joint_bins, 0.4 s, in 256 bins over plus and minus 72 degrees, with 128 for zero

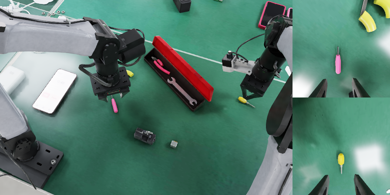R joints 6 127 106 -69 1 -71, 426 -240 61, -1 0 -100, 97 -22 -1, 42. L joints -33 95 61 -55 1 -74, 239 137 61, 0 -1 -100, 66 -75 1, 43. Camera -72 -96 696, 47 19 -86, 40 -92 2

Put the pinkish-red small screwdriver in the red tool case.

128 128 128 128 128 128 121 128 128 128 129 128 128 117
